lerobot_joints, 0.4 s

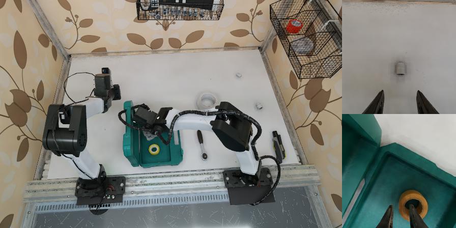R joints 64 117 83 -36 13 32, 231 89 46, 35 20 -92, 51 -86 1, 21. L joints -6 99 49 8 -6 -6, 443 279 80, 75 3 -66, 4 -100 0, 44. Camera -175 31 917, 49 -3 -87, -6 -100 0
{"right_j1.pos": 64.4, "right_j2.pos": 117.4, "right_j3.pos": 82.8, "right_j4.pos": -36.0, "right_j5.pos": 13.5, "right_j6.pos": 31.8, "right_grip.pos": 22, "left_j1.pos": -6.0, "left_j2.pos": 98.5, "left_j3.pos": 48.7, "left_j4.pos": 8.3, "left_j5.pos": -6.1, "left_j6.pos": -5.7, "left_grip.pos": 46}

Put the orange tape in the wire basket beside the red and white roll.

{"right_j1.pos": 64.2, "right_j2.pos": 118.4, "right_j3.pos": 80.8, "right_j4.pos": -33.1, "right_j5.pos": 13.4, "right_j6.pos": 31.6, "right_grip.pos": 22, "left_j1.pos": -6.0, "left_j2.pos": 98.5, "left_j3.pos": 48.7, "left_j4.pos": 8.3, "left_j5.pos": -6.1, "left_j6.pos": -5.7, "left_grip.pos": 47}
